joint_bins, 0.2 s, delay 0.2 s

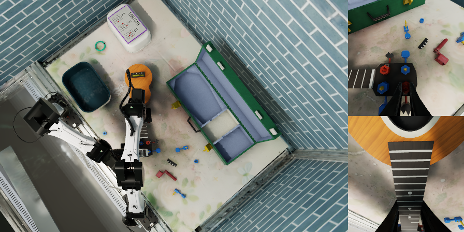R joints 50 129 107 -68 0 -7, 281 26 54, 0 1 -100, 83 -55 0, 36. L joints -77 106 62 -11 -29 -34, 175 -101 70, 59 -38 -72, -55 -83 -1, 16. Camera 307 -181 1269, 8 10 -99, 77 -64 0

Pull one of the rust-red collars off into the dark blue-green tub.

128 128 128 128 128 128 0 128 125 132 121 128 128 0
